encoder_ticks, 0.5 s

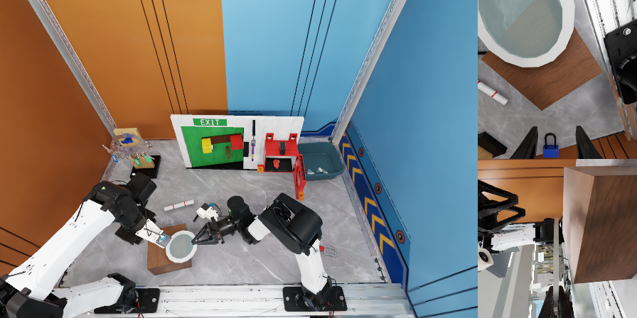R joints 46 115 42 61 -68 80, 157 86 115, -42 90 -8, 1 -9 -100, 4. L joints -25 68 66 -88 0 92, 157 236 177, 0 1 -100, -89 45 0, 39. Camera -123 -69 888, 64 0 -77, -1 -100 -1
2568,3355,2524,2744,1269,2961,4,1769,2821,2801,1052,2044,3098,39

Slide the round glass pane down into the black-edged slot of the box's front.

2565,3336,2524,2730,1271,2948,0,1769,2824,2801,1052,2044,3098,40
